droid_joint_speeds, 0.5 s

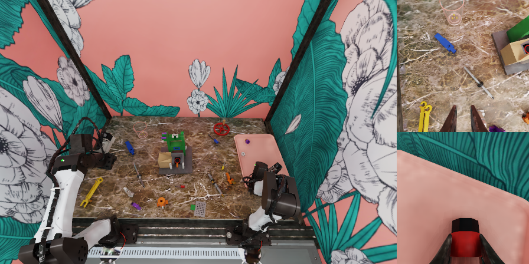R joints -14 94 19 38 36 25, 293 -479 30, 48 -73 -49, -84 -55 -1, 30. L joints 12 62 65 -60 13 19, 270 322 222, 56 -11 -82, -19 -98 0, 19. Camera -122 -60 910, 63 -1 -78, 1 -100 2

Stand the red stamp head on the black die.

[0.00, -0.15, 0.04, -0.19, 0.00, 0.00, 1.00, 0.00, 0.00, 0.00, 0.00, 0.00, 0.00, 0.81]
